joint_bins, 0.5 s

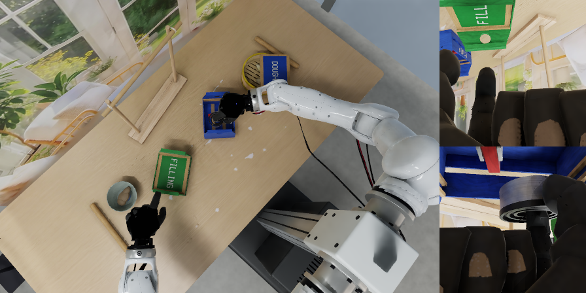R joints -74 -55 57 -78 -60 -29 -5, 476 -111 90, -19 61 -77, -90 -42 -12, 4, tips 5 -142 172, 6 -168 176, 3 -140 115, 13 -136 104, 23 -130 90. L joints 49 -8 -14 -99 35 -18 30, 421 249 208, -6 -59 -81, 92 -34 18, 21, tips -25 136 181, -24 178 184, -9 137 114, 2 136 103, 13 133 91. Camera 287 129 1130, 12 -16 -98, -75 -66 1

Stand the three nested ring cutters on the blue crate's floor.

133 114 123 146 127 130 128 0 128 128 128 128 128 128 128 128 128 128 128 128 128 128 128 128 128 128 128 128 128 128 64 128 128 128 128 128 128 128 128 128 128 128 128 128 128 128
